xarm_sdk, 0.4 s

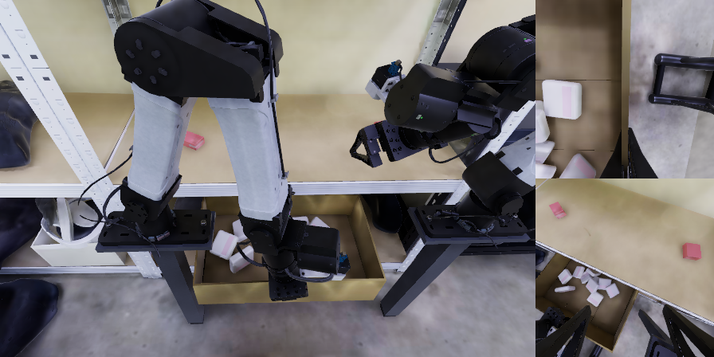R 88 -104 631, 60 26 -76, 42 -91 2, 94. L -80 48 389, -1 -24 -97, -100 0 1, 5. Camera -319 124 961, 70 -5 -72, -4 -100 2
right.set_servo_cartesian([87.8, -104.4, 630.9, 178.4, -40.8, 26.0])
right.set_gripper_position(844)
left.set_servo_cartesian([-79.9, 48.4, 388.7, 179.4, -13.6, -90.0])
left.set_gripper_position(47)

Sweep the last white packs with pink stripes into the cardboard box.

right.set_servo_cartesian([87.8, -104.3, 630.5, 178.3, -40.7, 26.1])
right.set_gripper_position(850)
left.set_servo_cartesian([-86.5, 46.7, 371.8, 179.6, -13.3, -90.2])
left.set_gripper_position(0)
